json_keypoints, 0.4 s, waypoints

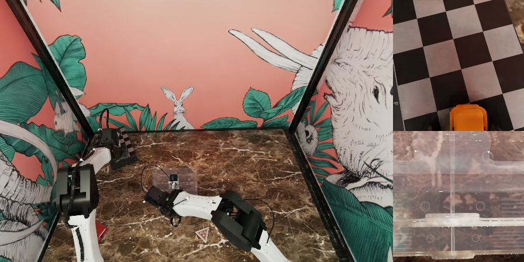R 322 73 16, 56 -3 -83, -1 -100 3, 87. L 562 367 52, 57 13 -81, 22 -98 -1, 43. Camera -91 -18 893, 69 0 -73, -2 -100 -2
{"right": {"points": [254.9, 77.1, 115.1, 323.0, 126.4, 14.2, 321.9, 19.8, 17.7]}, "left": {"points": [493.2, 350.8, 148.9, 568.6, 336.0, 51.5, 554.9, 397.7, 52.0]}}

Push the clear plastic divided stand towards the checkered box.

{"right": {"points": [241.4, 79.6, 121.2, 307.7, 132.6, 20.6, 310.6, 24.9, 23.6]}, "left": {"points": [468.1, 345.1, 207.6, 543.8, 329.0, 110.4, 530.3, 391.6, 110.6]}}
